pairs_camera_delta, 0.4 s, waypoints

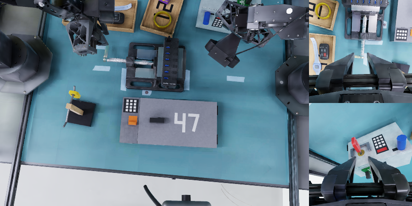R 245 -223 716, 15 -21 96, -80 -59 0, 25. L -132 -175 654, 41 17 89, 1 98 -19, 25. Camera 790, 1 -20 -98

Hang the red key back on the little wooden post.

R: position x=+17 y=+8 z=+15 rotation rx=+5.4 ry=+4.9 rz=-23.8 grip=-1 | L: grip=-1
